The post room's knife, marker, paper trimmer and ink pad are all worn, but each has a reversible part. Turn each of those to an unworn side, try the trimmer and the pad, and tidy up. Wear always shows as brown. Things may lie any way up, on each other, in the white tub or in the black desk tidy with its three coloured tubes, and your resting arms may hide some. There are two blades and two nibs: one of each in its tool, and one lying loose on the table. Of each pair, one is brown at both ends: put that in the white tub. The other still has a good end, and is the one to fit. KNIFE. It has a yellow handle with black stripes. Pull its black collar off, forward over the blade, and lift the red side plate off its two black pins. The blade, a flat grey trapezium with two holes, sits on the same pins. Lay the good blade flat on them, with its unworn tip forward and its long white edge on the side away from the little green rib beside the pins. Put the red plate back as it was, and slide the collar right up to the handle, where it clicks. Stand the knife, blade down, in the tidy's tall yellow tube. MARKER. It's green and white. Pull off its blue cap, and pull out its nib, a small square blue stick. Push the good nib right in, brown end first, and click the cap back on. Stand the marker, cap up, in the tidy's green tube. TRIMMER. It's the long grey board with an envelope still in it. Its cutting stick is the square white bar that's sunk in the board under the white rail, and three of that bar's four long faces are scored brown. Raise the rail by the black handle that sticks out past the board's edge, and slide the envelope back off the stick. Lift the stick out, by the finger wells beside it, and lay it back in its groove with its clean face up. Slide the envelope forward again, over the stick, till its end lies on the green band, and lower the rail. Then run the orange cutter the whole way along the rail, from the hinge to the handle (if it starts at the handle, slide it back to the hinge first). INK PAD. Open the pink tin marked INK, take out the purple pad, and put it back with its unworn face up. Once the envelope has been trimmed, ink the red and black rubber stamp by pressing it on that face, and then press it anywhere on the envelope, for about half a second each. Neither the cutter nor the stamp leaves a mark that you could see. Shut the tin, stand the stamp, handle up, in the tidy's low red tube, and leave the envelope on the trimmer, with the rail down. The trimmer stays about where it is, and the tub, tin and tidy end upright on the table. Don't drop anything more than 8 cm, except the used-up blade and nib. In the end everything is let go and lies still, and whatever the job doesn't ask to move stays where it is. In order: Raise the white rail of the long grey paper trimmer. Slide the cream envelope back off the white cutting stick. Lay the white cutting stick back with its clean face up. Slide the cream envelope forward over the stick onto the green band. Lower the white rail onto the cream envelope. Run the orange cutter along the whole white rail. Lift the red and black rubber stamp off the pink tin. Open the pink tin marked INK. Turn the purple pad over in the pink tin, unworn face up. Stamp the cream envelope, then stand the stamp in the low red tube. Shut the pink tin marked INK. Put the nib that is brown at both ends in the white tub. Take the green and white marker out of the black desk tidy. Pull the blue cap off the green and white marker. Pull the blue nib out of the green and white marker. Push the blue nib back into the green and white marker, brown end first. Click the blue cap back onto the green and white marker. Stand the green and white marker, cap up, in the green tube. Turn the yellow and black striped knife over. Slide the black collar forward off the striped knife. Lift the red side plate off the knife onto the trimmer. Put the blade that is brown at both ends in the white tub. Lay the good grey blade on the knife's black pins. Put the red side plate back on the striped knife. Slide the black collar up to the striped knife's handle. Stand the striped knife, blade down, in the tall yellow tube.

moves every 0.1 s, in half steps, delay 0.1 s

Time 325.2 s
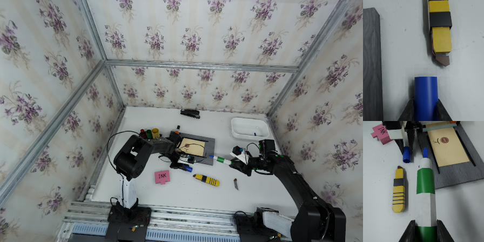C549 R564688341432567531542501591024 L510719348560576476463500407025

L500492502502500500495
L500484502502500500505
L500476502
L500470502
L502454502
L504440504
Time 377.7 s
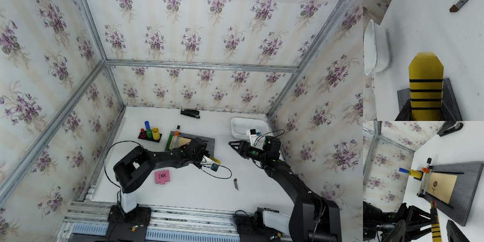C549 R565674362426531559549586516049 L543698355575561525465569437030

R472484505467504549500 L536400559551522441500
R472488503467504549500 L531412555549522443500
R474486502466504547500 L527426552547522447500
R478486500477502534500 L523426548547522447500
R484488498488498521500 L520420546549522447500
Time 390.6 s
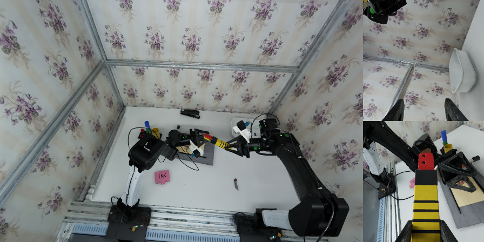C549 R551654345412543518535534587030 L539674375598484510516598492050

R495508446522466474500
R497506446520466474500
R497504446520468474500
R499520446520468476500
R499538446520470476500
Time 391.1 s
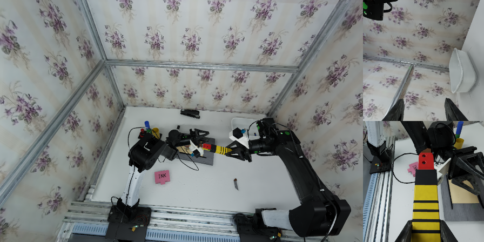C549 R551656340418556512520509598030 L539674375598484510516598492050

R500562454510478483500
R500582462501486490500
R500592476497492494500
R499562486
R495554490
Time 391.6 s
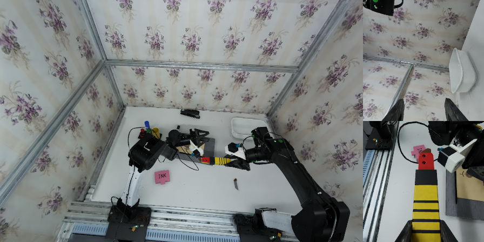C549 R551670334423563507509499600030 L539674375598484510516598492050

R493556493
R495578486494500503500
R495558486492500503500
R493556493494500503500
R493560495494500503500
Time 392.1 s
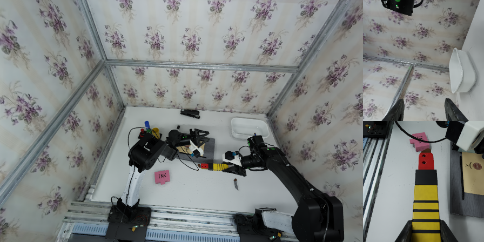C549 R552684334423563509508497600030 L539674375598484510516598492050

R493582491490500503500
R493566489486500503500
R493566493488500503500 L499508492492498505500
R493568495490500503500 L496514484483496508500
R493586489488500503500 L496516476475496510500
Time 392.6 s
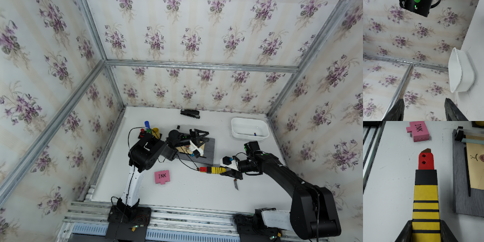C549 R552697334423563509508495600030 L538676375598486512515598490050

R493566487488500503500 L500500482483496508500
R493564491490500503500 L502500478477496508500
R493568495492500505500 L501510472469496511500
R493566489488500503500 L501516472469498511500
R493544485488500503500 L501518468463496514500
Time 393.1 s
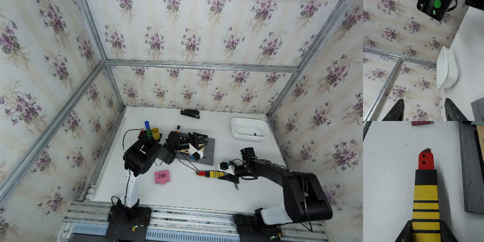C549 R552712334423564509508496600030 L537679371598495517509597477050

R493512491492500505500 L501522466459496514500
R493502491490500505500 L498528458453494516500
R494504482486500503500 L498528458450494519500
R494504478482500504500 L498532458448492519500
R494506476482500504500 L496534458448492521500
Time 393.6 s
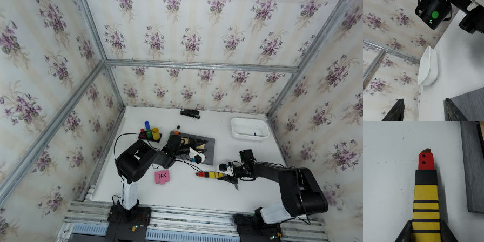C549 R551714335423563511508493599030 L536683364597510520500589454050

R496504476482500504500 L496538454446492521500
R494502480486500503500 L494542454446492521500
R495498486490500503500 L493542452444492521500
R495498492494500505500 L493542452444492521500
R498496496 L491540451444492521500
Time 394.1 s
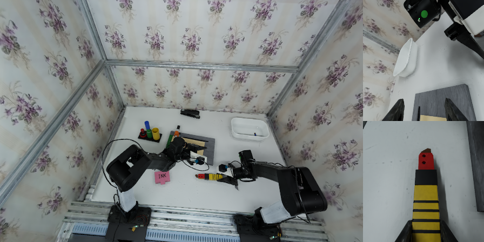C549 R551715333423564507508498600030 L535690357594529521493571430050

L491538449446492521500
L491538447446492521500
L493536446446494519500
L493534446446492519500
L493530448446492519500
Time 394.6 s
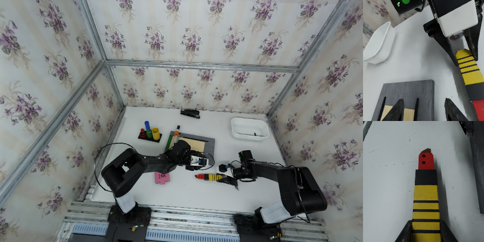C549 R551715332422562506507500600030 L533698348587547514490545411050

L497522452451492517500
L500512460457494514500
L505502465465496509500
L508492477474498504500
L510490479478498502500
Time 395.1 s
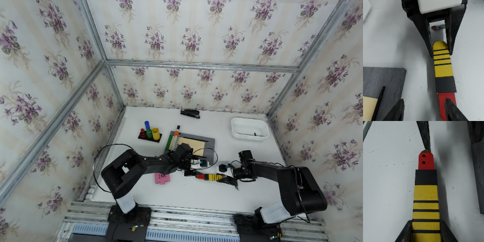C549 R551715332422562506507500600030 L530705340579561504491518402050

L512488481480500500500
L512488479482500500500
L514488479482502500500
L514490477480502500500
L514488479482502498500
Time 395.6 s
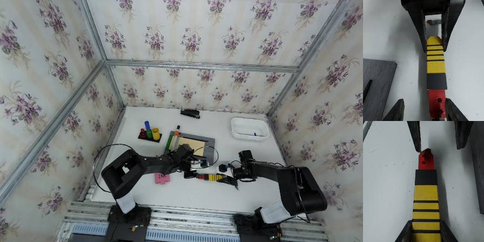C549 R551715332422562506507500600030 L529707338576565500494508400050

L516486482486504497500
L517484484489504495500
L517482488493506493500
L517482490493506493500
L517482490495506492500
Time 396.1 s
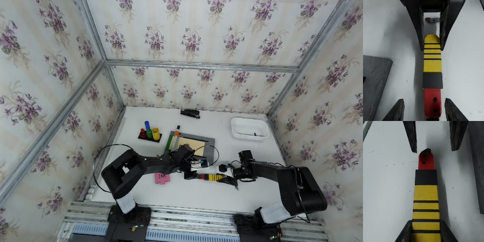C549 R551715332422562506507500600030 L529708337575566498495503400050

L517482490495506492500
L515484493495506494500
L511488493498504496500
L506496495
L502502496
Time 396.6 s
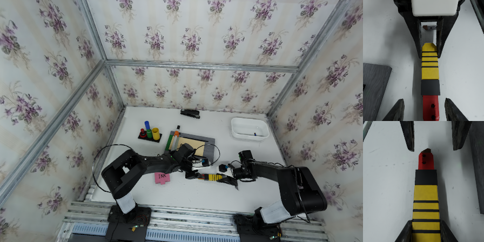C549 R551715332422562506507500600030 L531705336577564495493501400050

hold
L498504500
L498504500
L498504500
L498504500
L498504500
L498504500
L498504500
L498504500
R500508500 L498504500
R500516500
R500522498
R500526498
R500520498
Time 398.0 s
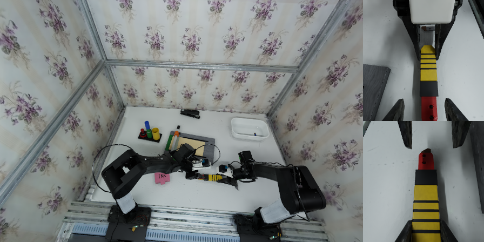C549 R551717332422562506507500600030 L531705335577564495493501400050

R500518502
R500520500
R500518498
R500514498
R500508500
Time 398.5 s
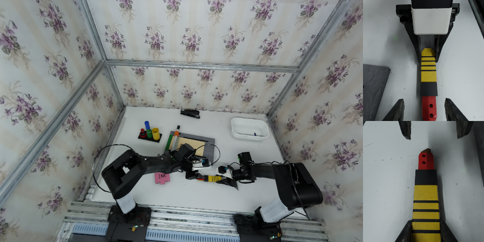C549 R551719332422562506507500600030 L531705335577564495493501400050

R500508500
R500508498
R500506498
R500506496
R502506498
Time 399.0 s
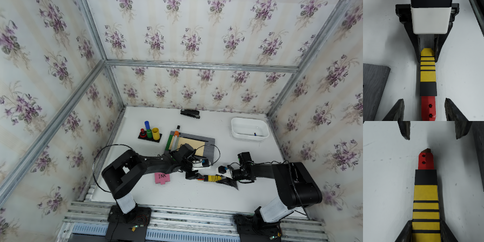C549 R550719333422562506507499600030 L531705335577564495493501400050

R502506498
R502506498
R502504496
R504504498
R504504498
R504504500
R502504498
R502504498
R502504498
R504504500 L512522497
R504504500 L520538494
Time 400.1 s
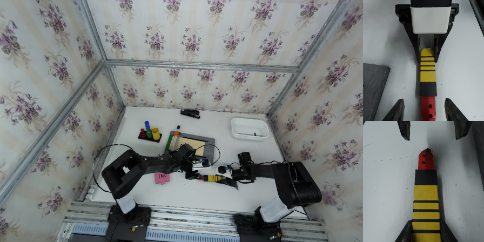C549 R550720333421561506507499600030 L531706335577564495493501400050

R502504500 L524544494
R502504498 L524534498
R502504498 L525518508503498492500
R504504500 L525510510505498491500
R504504500 L521508508505498491500
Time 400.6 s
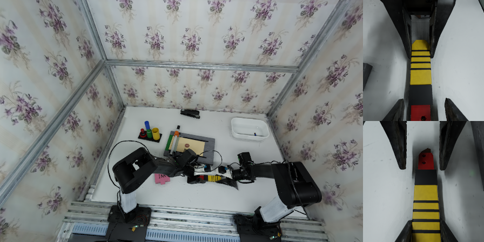C549 R550720333421561506507499600030 L533716333575566493491498400050

R502504500 L519506506503498494500
L515500507503498494500
L513500509503498494500
L511502509503498494500
L509506507501498494500
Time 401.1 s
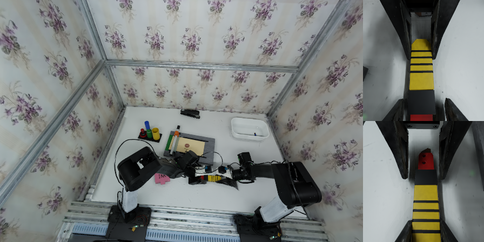C549 R550720333421561506507499600030 L535718333575565493492499400050

L507508505
L507502505
L509496505
L506496503
L504496504
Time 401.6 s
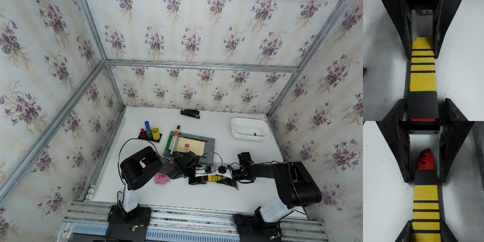C549 R550720333421561506507499600030 L536720333576565494492500400050

L504496504
L504496504
L504496502502500498495
L502496502502500498495
L502496502502500500492
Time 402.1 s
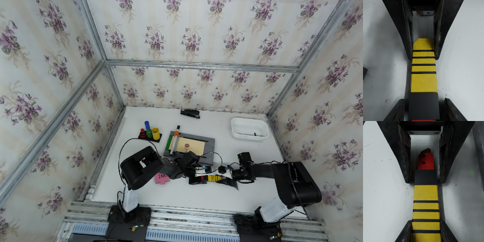C549 R550720333421561506507499600030 L536720333577564494492500400047

L502498502500500500492
L502498500500500500492
L502498500500500500492
L500498500500500500492
L500498502500500500492
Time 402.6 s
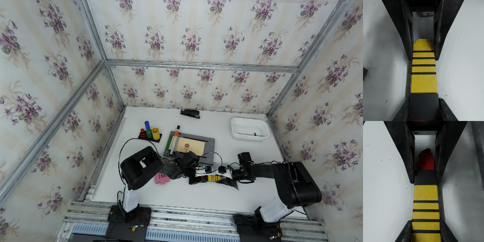C549 R550720333421561506507499600030 L536720333577564495492501400033

L500498498500500500492
L500498498498502500492
L500498498498502500495
L500498498498502500495
L500498498498502500506
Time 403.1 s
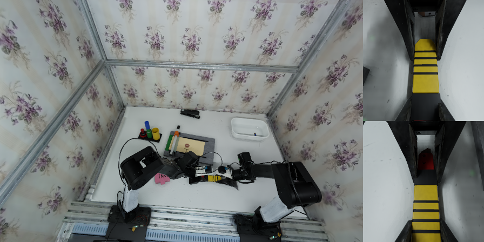C549 R550720333421561506507499600030 L536720334577564495493501400030

hold
hold
L502498496
L502498496
hold
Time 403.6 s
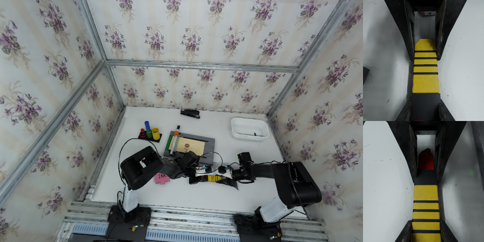C549 R550720333421561506507499600030 L536720334576564495493501400030

L492498499
L484498500
L476498498
L468500497
L462500498
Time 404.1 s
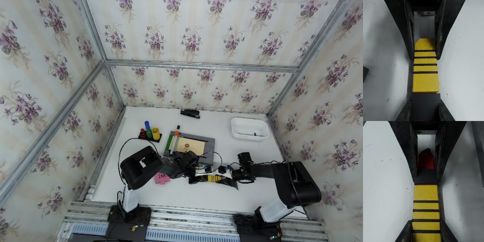C549 R550720333421561506507500600030 L535720334577564494492500400030

L460500498
L452500499
L442500500
L436500500
L436500500
